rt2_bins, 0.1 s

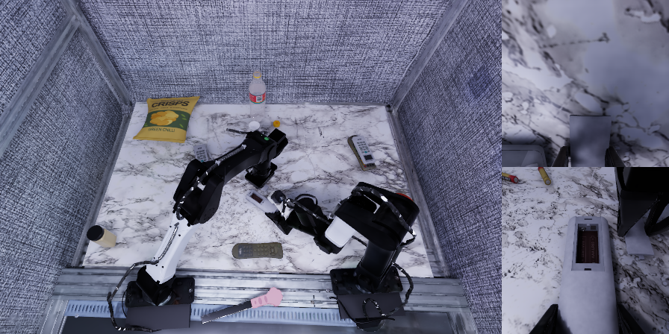R 242 -51 14, 56 65 -51, 76 -65 0, 44. L 344 -17 17, -1 1 -100, 74 -67 -1, 26. Camera -100 20 882, 51 0 -86, -5 -100 -3

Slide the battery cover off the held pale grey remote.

0 128 128 128 128 128 128 199 128 128 128 128 128 128 195
